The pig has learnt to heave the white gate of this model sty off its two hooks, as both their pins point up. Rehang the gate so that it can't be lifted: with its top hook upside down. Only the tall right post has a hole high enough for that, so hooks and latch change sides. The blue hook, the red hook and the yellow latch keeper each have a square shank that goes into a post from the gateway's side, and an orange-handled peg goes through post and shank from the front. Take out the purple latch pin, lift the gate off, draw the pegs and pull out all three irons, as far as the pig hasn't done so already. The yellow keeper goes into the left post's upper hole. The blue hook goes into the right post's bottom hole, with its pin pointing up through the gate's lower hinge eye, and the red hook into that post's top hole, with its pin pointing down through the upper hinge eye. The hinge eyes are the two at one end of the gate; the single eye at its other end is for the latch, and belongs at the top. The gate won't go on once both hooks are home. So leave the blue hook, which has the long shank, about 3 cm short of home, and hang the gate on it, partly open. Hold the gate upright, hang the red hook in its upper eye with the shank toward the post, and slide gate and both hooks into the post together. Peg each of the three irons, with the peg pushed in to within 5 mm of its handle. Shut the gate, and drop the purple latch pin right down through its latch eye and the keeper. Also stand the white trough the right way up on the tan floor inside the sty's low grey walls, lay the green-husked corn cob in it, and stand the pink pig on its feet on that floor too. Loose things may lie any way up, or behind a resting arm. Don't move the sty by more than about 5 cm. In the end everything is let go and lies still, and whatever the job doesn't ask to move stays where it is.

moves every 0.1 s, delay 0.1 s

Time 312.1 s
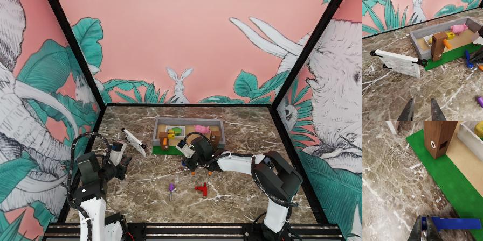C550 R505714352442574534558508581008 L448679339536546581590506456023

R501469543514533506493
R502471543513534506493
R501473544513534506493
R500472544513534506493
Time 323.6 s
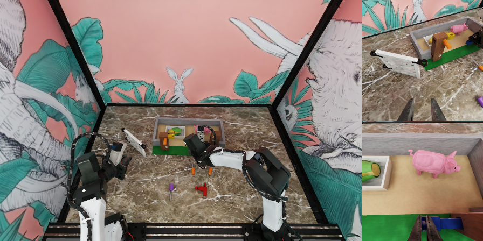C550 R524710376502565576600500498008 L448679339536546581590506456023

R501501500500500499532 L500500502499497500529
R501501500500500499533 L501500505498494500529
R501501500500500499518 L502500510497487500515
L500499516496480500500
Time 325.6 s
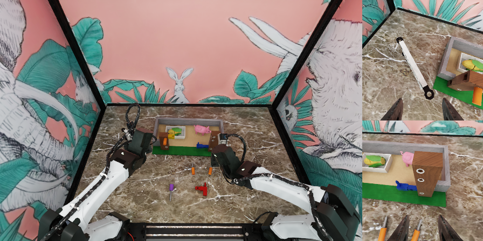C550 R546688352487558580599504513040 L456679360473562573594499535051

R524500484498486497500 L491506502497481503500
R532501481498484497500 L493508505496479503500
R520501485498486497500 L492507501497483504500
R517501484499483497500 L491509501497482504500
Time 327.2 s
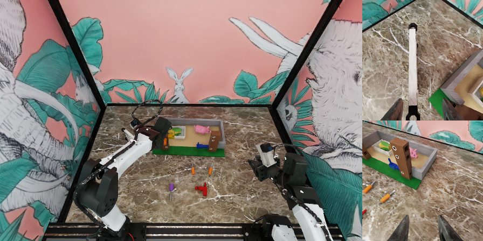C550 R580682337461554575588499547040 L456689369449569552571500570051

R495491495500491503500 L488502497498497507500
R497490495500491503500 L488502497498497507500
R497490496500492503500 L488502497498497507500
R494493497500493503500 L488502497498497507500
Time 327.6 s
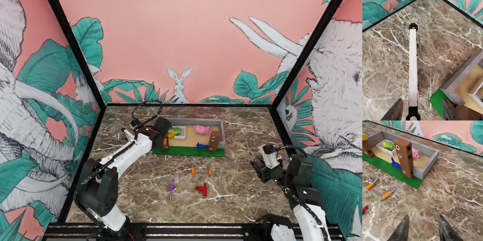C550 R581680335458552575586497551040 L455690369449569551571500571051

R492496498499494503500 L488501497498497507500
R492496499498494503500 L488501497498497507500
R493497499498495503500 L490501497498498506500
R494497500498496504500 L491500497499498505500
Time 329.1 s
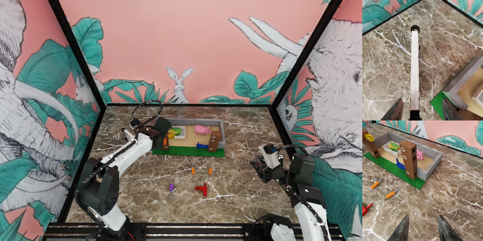C550 R580680335454551572584499554040 L454690370446568551570502572051

R497498500 L493500496498499504500
R498498500 L493500496498499504500
R498498500 L493500496498499504500
R498498500 L494501497498499504500
R498498500 L496501497499499503500
R499498500 L498501498
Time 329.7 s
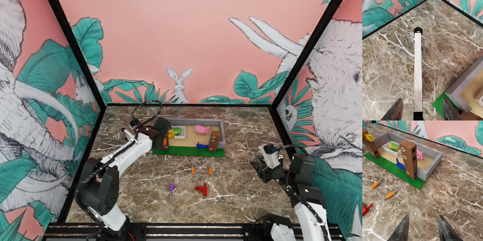C550 R580680335454551572584499554040 L453690369444566550569504572051

R498498500 L499502499
R497498500 L499502499
R498498500 L500502499
R498498500 L500502499
R498498500 L499502499
R498498500 L498502499
R498498500 L498502499499499501500
R498498500 L498502499
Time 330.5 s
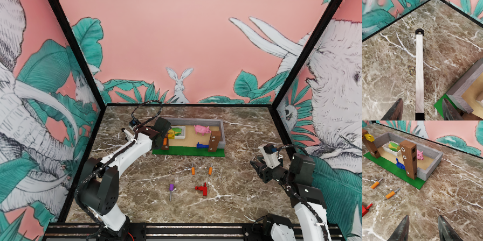C550 R580680335454551572584499554040 L452690369443566549569505573051

R498498500 L499502499
R498498500
R498498500
R498498500
R498498500
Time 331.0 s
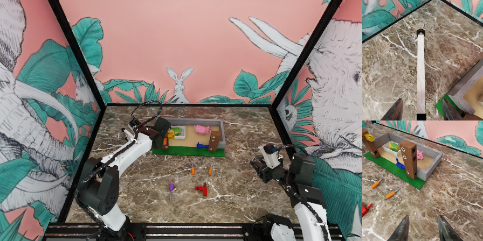C550 R580680335454551572584499554040 L452690369443566549568506573051

R498498500
R498498500
R497498500
R497498500
R498498500
R499498500
R498498500
R497498500
R498498500
R499498500
R498498500
R497498500
R498498500
R499498500
R498498500
R497498500
R498498500
R498498500
R498498500
R498498500
R498498500 L499500500
R498498500 L498501501
R498498500 L497503502
R499498500 L495505503500499499500
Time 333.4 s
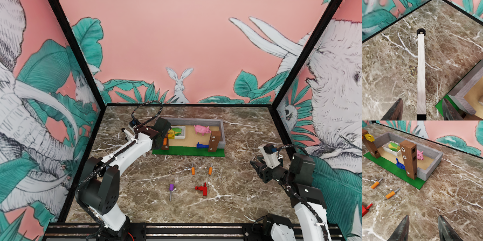C550 R580680335454551572584499554040 L451690369442566548568506573051

R498498500 L495506504
R498498500 L495507504
R498498500 L496509504
R498498500 L498509503
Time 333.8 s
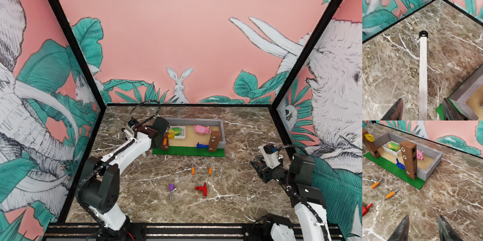C550 R580680335454551572584499554040 L449690370442566548566505575051

R498498500 L497511503
R498498500 L497514502
R498498500 L497515501498502499500
R497498500 L497515501498502499500
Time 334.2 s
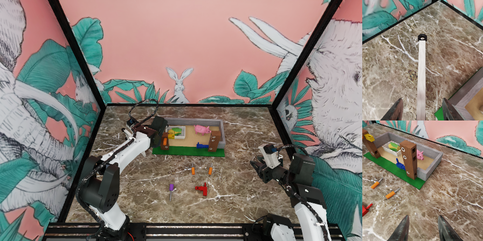C550 R580680335454551572584499554040 L448691372441565548566504575051

R497498500 L497515502498502499500
R498498500 L498514502498502499500
R499498500 L498516502497502498500
R499498500 L498516501497502498500
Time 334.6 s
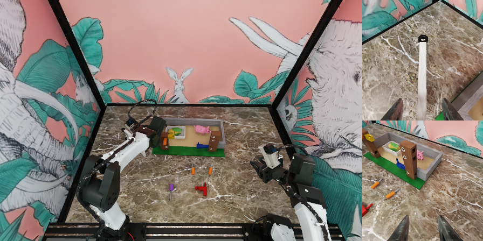C550 R580680335454551572584499554040 L447693373441565548566504575051

R498498500 L498515501497502498500
R497498500 L500515500497503498500
R497498500 L501514500498503498500
R498498500 L502514499498503498500
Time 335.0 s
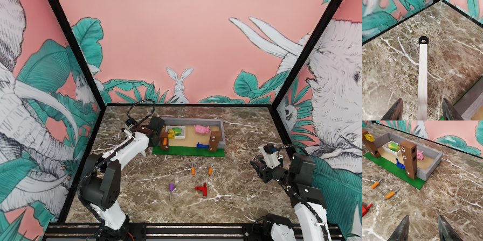C550 R580680335454551572584499554040 L446694374440564548566505575051

R499498500 L502512498498503498500
R498498500 L502511498497503497500
R498498500 L502511498497502497500
R498498500 L502510498498502497500
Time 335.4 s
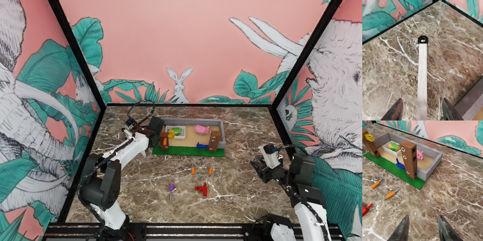C550 R580680335454551572584499554040 L445694374441564548566505575051

R498498500 L503510498498502498500
R498498500 L503510498498502498500
R498498500 L503510497498502498500
R498498500 L503510497498502498500
R497498500 L503510497498502498500
R498498500 L503510497498502498500
R498498500 L503510497498502498500
R498498500 L503508498498502498500
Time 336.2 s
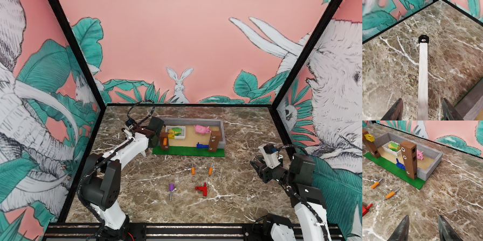C550 R580680335454551572584499554040 L445696373441565548566505575051

R498498500 L503505500499502498500
R498498500 L503502501
R498498500 L502501500
R498498500
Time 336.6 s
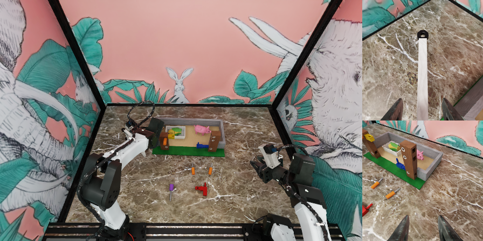C550 R580680335454551572584499554040 L446697373442566548567505574051

R498498500
R498498500
R498498500
R498498500
R498498500
R498498500
R498498500
R498498500
R499498500 L500499500500500500460
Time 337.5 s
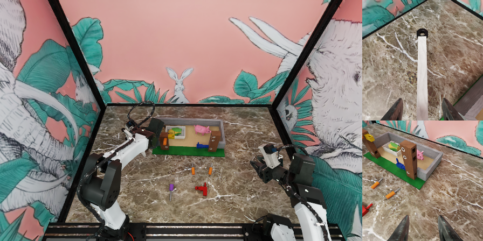C550 R580680335454551572584499554040 L446697373443567548568505574051

R499498500 L500499500500500500460
R498498500 L500499500500500500467
R497498500 L500499500500500500487
R498498500 L500499500500500500489
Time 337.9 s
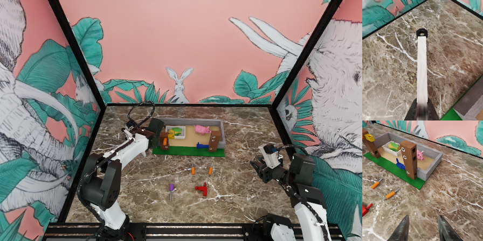C550 R580680335454551572584499554040 L446697373443567548568506573012

R498498500 L500499500500500500489
R498498500 L500499500500500500489
R498498500
R498498500
R498498500
R498498500
R498498500
R498498500
R498498500
R498498500
R498498500
R498498500
R498498500
R498498500
R498498500
R498498500
R498498500
R498498500
R499498500
R499498500
hold
R498499500
R498500500
hold
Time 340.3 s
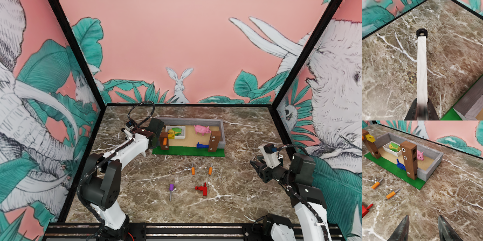C550 R580679335453551572584499555040 L446697373443567548568506573012

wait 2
L500494500
L500489500
L502475500501501499490
L504462501502503500490
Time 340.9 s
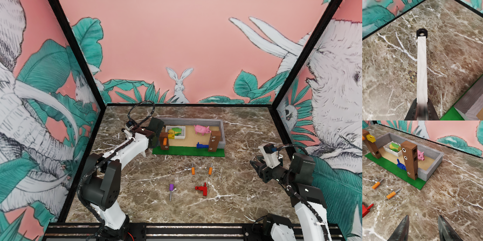C550 R580679335453551572583500555040 L446696373443568546568508573012

L510448499503509500490
L515440496503514500490
L523438492502520501490
L527439490501524501490
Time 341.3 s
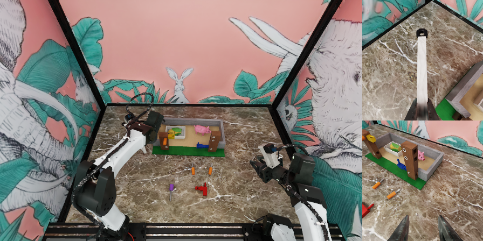C550 R580679335453551572583500555040 L450680372450568554575504566012

L529442489500526502490
L529443489500528502490
L530443490500528502490
L531444490500529502490
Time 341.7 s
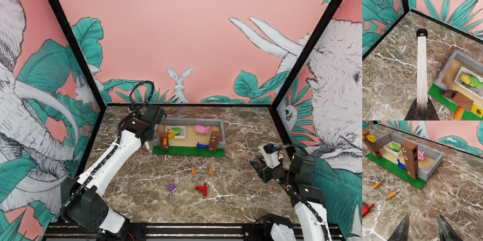C550 R580679335453551572583500555040 L460662368465568565590503544012

L532451491501529502490
L531460490501529502490
L531476492501529502490
L532485495502530501490
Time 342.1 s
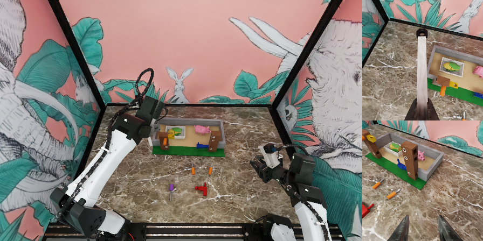C550 R580679335453551572583500555040 L469650364483569571598505518012

L533493499503530500490
L535497501504531499490
L537499504505531498490
L539499506506531497490
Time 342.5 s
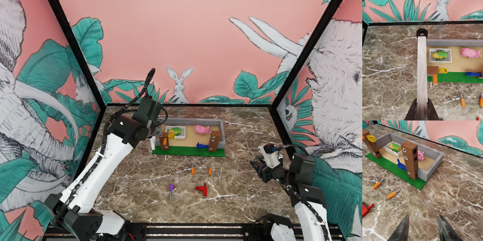C550 R580679335453551572583500555040 L476651360502572569599507490012

L540496507508531496490
L540495507509531495490
L540493506509531495490
L539491506510531494490
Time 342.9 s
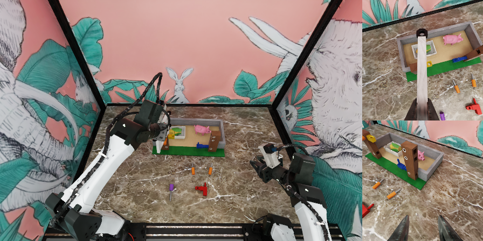C550 R580679335453551572583500555040 L485655358522574564592505462012

L539492507510531494490
L539495507509531494490
L539497508509531495490
L539500509508531495490
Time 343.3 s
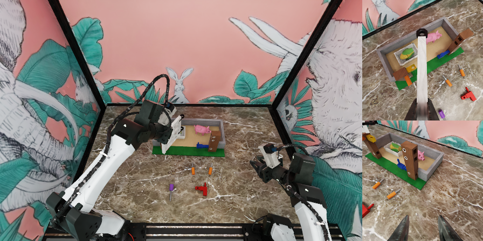C550 R580679335453551572583500555040 L493656356541572556579504438012

L537503511507531495490
L535503512508531494490
L528506518509532494490
L522508523510532493490
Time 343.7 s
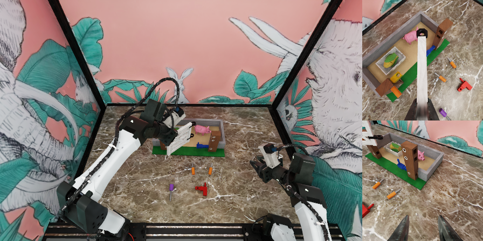C550 R580679335453551572583500555040 L499663355553574540559501419012

L514510528510530492490
L511510527510526491490
L510506523510523491490
L511499518511519491490
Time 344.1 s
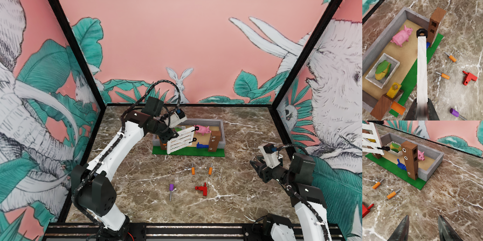C550 R580679335453551572583500555040 L498672361561574527541499409012

L512496516511515491490
L511495514510512491490
L510497514509510492490
L509499514507509492490
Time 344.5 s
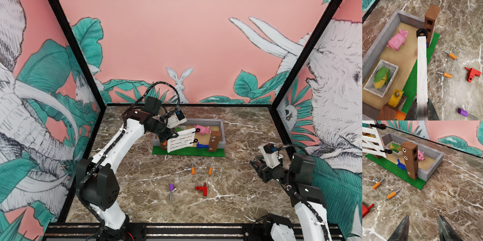C550 R580679335453551572583500555040 L499674363566572523531502405012

L508501514506508493490
L508500513506507493490
L508499512506506493490
L509498511506505493490
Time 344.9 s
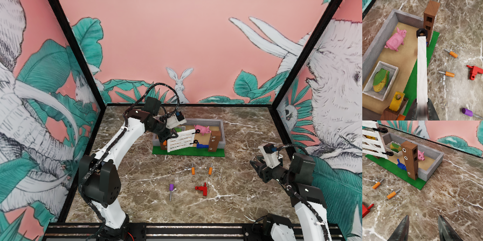C550 R580679335453551572583500555040 L498676364567572521528502404012

L509497510506505493490
L508498509505504493490
L508498508505504493490
L508499508504503494490
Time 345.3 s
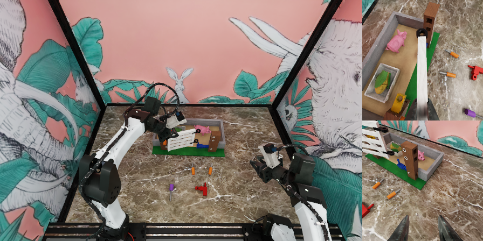C550 R580679335453551572583500555040 L499676364567571521527504404012

L507499507504503494490
L507500507503503494490
L507500507503503494490
L507500507503503494490
L507500507503503494490
L507500507503503494490
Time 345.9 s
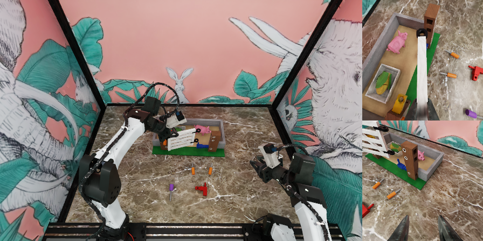C550 R580679335453551572583500555040 L499676365568570522526504404012

L506500506503503495490
L505500504502502496490
L503498502502501497490
L502498501
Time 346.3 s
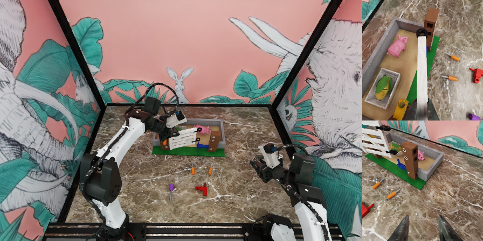C550 R580679335453551572583500555040 L500676366571567521525504403012

L501498501
L501497501
L501496501
L501496501
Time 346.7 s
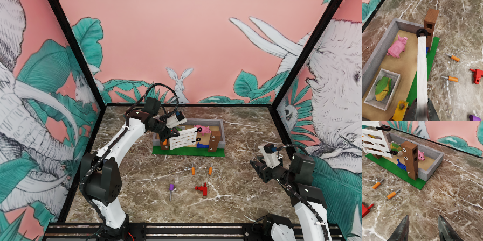C550 R580679335453551572583500555040 L500677366571567521525504403012

L501497501
L501497501
L501496501
L501497501
L501497501
L501497501
L501497501
L501500501
L501503501
L500505500
L500506500
L500506501
